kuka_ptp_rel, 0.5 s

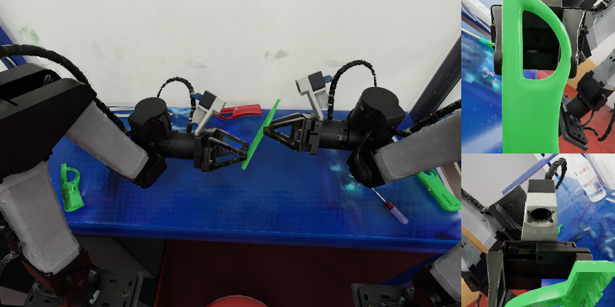R joints 21 101 32 71 -64 38, 279 -39 174, 7 100 2, 81 -5 -58, 42. L joints -26 108 32 73 68 -36, 251 14 136, -6 -100 -2, -78 4 62, 86. Camera -79 7 555, 61 6 -79, 6 -100 -3

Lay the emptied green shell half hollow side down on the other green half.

R: PTP_REL {A1 -0.01, A2 -0.03, A3 0.00, A4 -0.09, A5 0.00, A6 0.25}
R: GRIP(37.2)
L: PTP_REL {A1 -0.58, A2 0.14, A3 0.11, A4 -0.05, A5 -0.72, A6 0.24}
L: GRIP(85.6)
